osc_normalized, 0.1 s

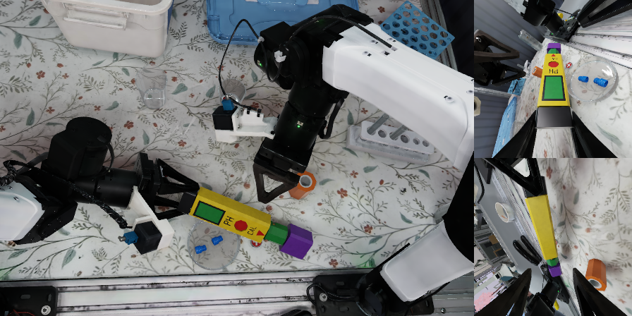R 167 -120 120, -49 23 -84, 74 -41 -54, 59. L 160 7 67, -6 -93 -37, -59 33 -74, 44. Camera -1 3 694, 34 -12 -93, -4 -99 11

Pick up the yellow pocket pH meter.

[-0.008, 0.007, -0.012, 0.006, -0.005, 0.003, -0.28, -0.001, 0.002, -0.004, 0.000, 0.000, 0.000, 1.00]
